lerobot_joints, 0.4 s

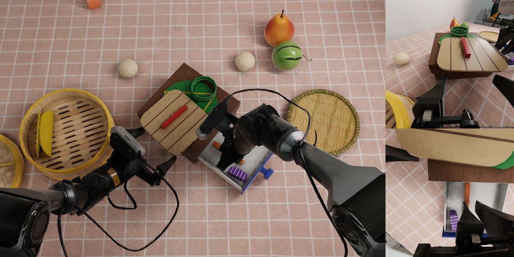R joints 33 107 -69 5 45 -22, 321 -82 53, 12 14 -98, 77 -63 0, 22. L joints -16 106 -28 38 -52 -10, 337 93 60, 61 -66 -43, -73 -68 0, 99. Camera 16 7 941, 38 0 -93, -5 -100 -2
{"right_j1.pos": 32.6, "right_j2.pos": 107.3, "right_j3.pos": -69.0, "right_j4.pos": 4.7, "right_j5.pos": 45.4, "right_j6.pos": -21.6, "right_grip.pos": 22, "left_j1.pos": -15.5, "left_j2.pos": 106.5, "left_j3.pos": -28.0, "left_j4.pos": 37.6, "left_j5.pos": -52.3, "left_j6.pos": -10.2, "left_grip.pos": 99}

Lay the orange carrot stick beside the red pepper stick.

{"right_j1.pos": 33.2, "right_j2.pos": 110.1, "right_j3.pos": -68.6, "right_j4.pos": 4.5, "right_j5.pos": 43.1, "right_j6.pos": -21.0, "right_grip.pos": 23, "left_j1.pos": -15.5, "left_j2.pos": 106.5, "left_j3.pos": -28.0, "left_j4.pos": 37.6, "left_j5.pos": -52.3, "left_j6.pos": -10.2, "left_grip.pos": 100}
